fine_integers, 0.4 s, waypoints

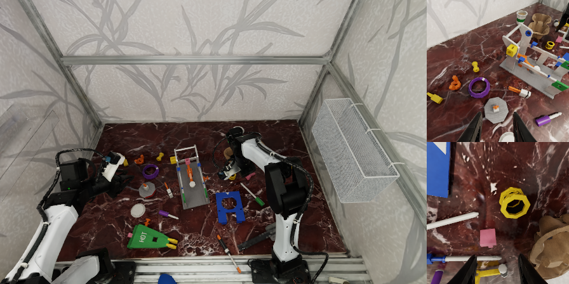R 387 -209 69, 18 -16 -97, 90 43 10, 48. L 288 243 195, 66 -53 -54, -62 -78 2, 35. Camera -121 -72 892, 63 0 -78, -1 -100 0
38687,-20867,6877,15527,24513,-554,4848,28839,24299,19520,23670,-8105,12848,3513

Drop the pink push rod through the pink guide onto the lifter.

37924,-21451,5960,14510,24895,-2159,4894,28537,25046,20250,23172,-8454,13272,3504
